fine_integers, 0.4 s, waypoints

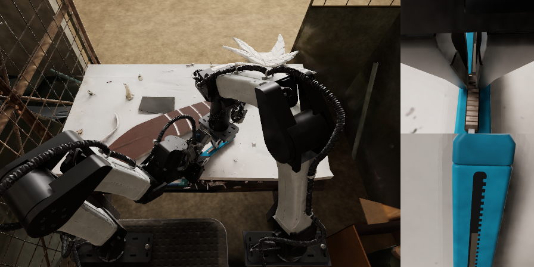R 291 -51 29, -13 4 -99, -71 -70 6, 7. L 250 -10 22, 59 -58 -56, -70 -71 1, 24. Camera -117 -8 705, 55 1 -84, 0 -100 -1
29109,-5063,2878,28800,-12113,-2158,658,24977,-971,2190,23086,-9415,12262,2419

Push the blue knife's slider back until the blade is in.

31119,-7333,2988,28873,-12130,-2056,0,25109,-1085,2524,22959,-9365,12388,0
